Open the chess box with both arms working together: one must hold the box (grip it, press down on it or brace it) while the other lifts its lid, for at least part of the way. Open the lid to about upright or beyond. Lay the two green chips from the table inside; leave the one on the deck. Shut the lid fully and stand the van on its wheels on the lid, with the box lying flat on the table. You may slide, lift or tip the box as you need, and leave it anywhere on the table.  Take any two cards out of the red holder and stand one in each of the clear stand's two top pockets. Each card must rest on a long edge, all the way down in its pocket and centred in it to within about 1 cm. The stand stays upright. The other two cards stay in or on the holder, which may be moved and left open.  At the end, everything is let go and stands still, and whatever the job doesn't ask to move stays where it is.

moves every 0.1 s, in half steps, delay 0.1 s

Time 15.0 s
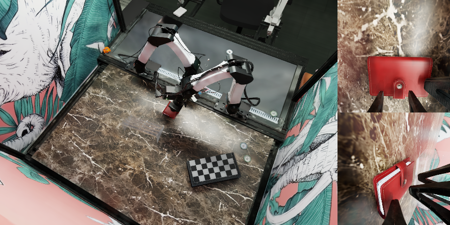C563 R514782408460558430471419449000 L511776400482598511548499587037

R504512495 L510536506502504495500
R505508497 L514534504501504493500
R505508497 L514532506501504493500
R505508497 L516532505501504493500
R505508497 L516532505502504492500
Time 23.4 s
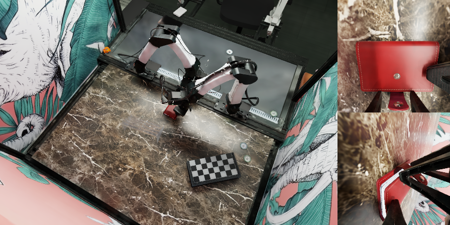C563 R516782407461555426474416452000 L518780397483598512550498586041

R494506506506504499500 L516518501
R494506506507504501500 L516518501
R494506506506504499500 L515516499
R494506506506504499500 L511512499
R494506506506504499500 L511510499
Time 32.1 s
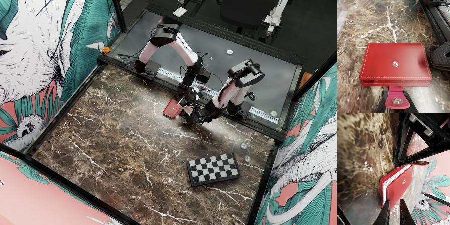C563 R518780409461557428473418450015 L521785396434562541551497586021

R495524507
R496520505
R496516502
R497510499
R495504496
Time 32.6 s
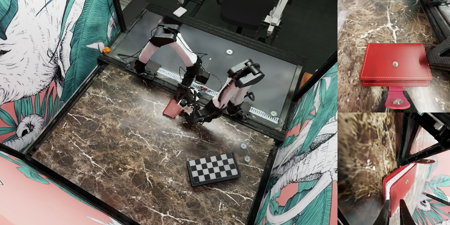C563 R517782410461557428473418450015 L521785396434562541551497586021

R494502492
R490498489
R493484490
R495470491
R497474495
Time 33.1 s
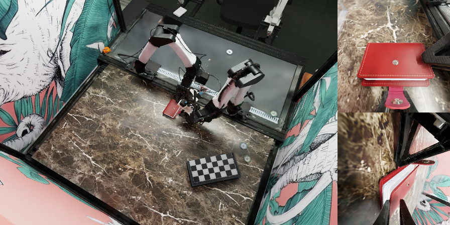C563 R516781408461557428473418450015 L521785396434562541551497586021

R495482496
R496492497
R496496497
R496496497
R496496497
R496496497
R496496497
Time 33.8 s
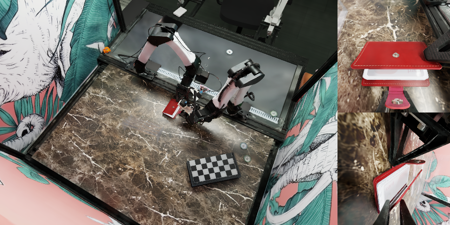C563 R516779408461558428472418449015 L521785396434562541551497586021

R497496499
R497498499
hold
hold
hold
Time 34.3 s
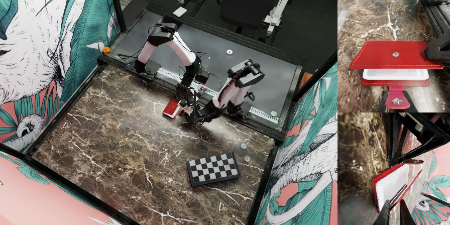C563 R516779408461558428473418449015 L521785396434563541551498586021

R492492502483524473500
R487482505467548445500
R476474510452566419500
R469470514443576406500
R463476520439580399500
R460484523439582397500
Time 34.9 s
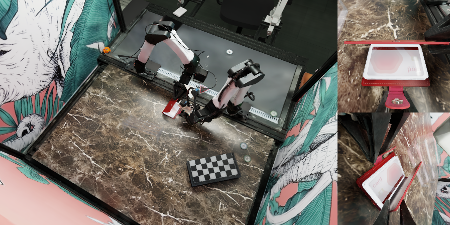C563 R512773408459556428435427479015 L521785396434563541551497586021

R458496527438582392500
R460504530438580391500
R460516532443564379500
R464526530445548371500
R470538529457520367500
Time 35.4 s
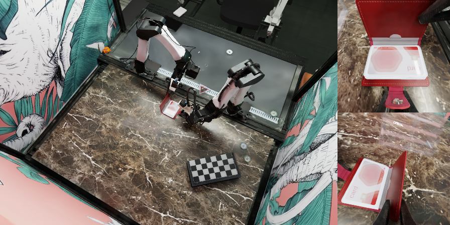C563 R498771414461556427408481535016 L521785396434563541551498586021

R483548523469496369500
R502528526482488410500
R528502532492486446500
R566468531496490463500
R553466540499494473500
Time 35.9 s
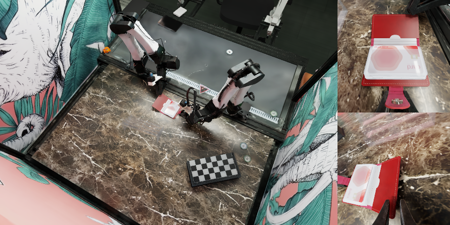C563 R489776421493556418414539534016 L521785396434563541551498586021

R548476509516484458500
R551486477529470439500
R547496461534464437500
R566502470529450444500
R582502479523440449500
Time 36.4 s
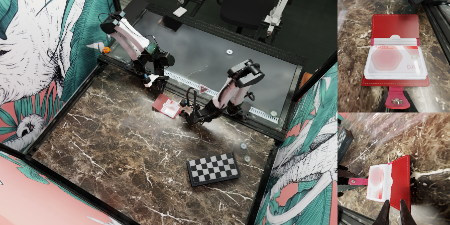C563 R488773417508564424428556540016 L521785396434563541551498586021

R580498480520438449500
R574488477516442444500
R574476472510442443500
R571470472508442442500
R570466470503444442500
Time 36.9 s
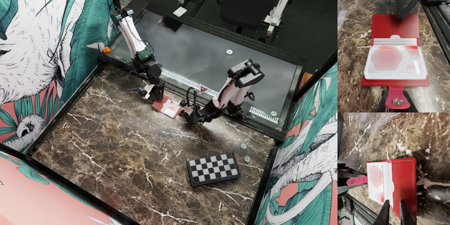C563 R489780411535574443436563544016 L521785396434563541551498586021

R568460462498446440500
R567454451490448438500
R563462457482454449500
R559474471475462461500
R553472485473468474500
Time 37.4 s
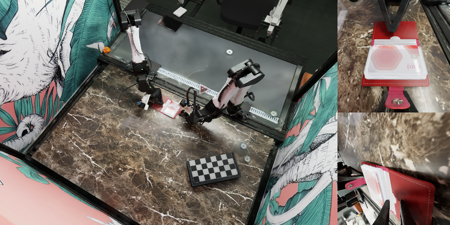C563 R491785406557571458446571546016 L521785396434563541551498586021

R543472491475476479500
R537470496479480482500
R534472496480482483500
R534472496483482484500
R534472496483482484500
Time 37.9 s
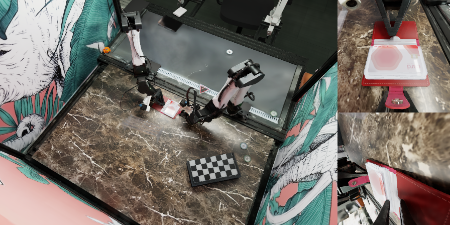C563 R493785405562566458447575540015 L521785396434563541551498586021

R529474496484484486500
R524476494485488490500
R516480492487492493500
R509484491491496496500
R502490492494500497500
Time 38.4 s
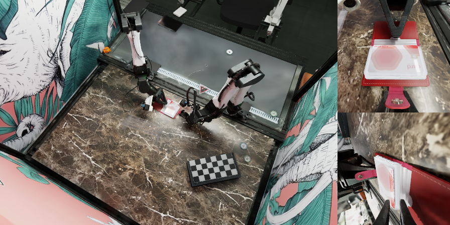C563 R497782405568561459449580533015 L521785396434563541551498586021

R500496496
hold
hold
hold
hold
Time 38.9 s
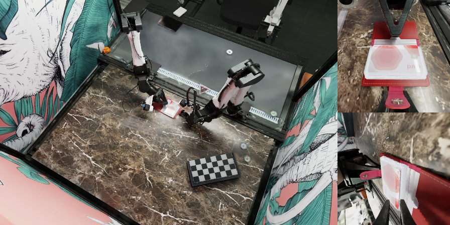C563 R498781404569558458450581530015 L521785396434563541551498586021

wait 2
R502508499503502501494
R505512497501502502494
R506514494
R507512492
R504504491
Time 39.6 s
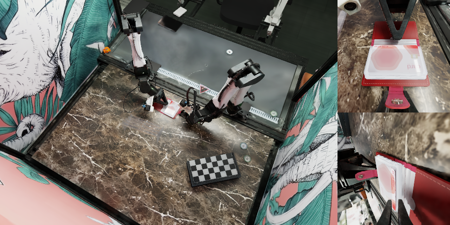C563 R499783405569560459450580532010 L521785396434563541551498586021

R502500492
R501498493
R499498494
R500500496
hold
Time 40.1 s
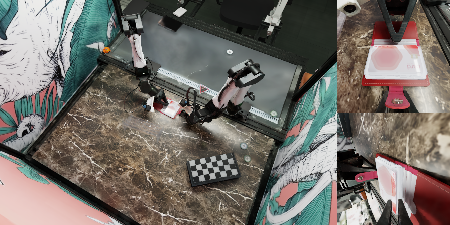C563 R499783404569559458450581531010 L521785396434563541551498586021

hold
hold
hold
hold
hold
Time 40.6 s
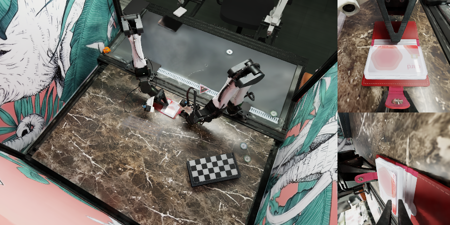C563 R499783403568559457450581531010 L521785396434563541551498586021

hold
R500500500
R505504497
R509506495
R511508494
R511504490
R507500487
R503496489
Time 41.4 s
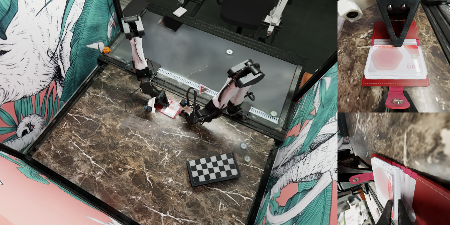C563 R501786404568560458449580532010 L521785396434563541551498586021

R502496492
R501496493
R501496493
R502496495
R502496495
R502496495
R502496495
R500496496
R500496496
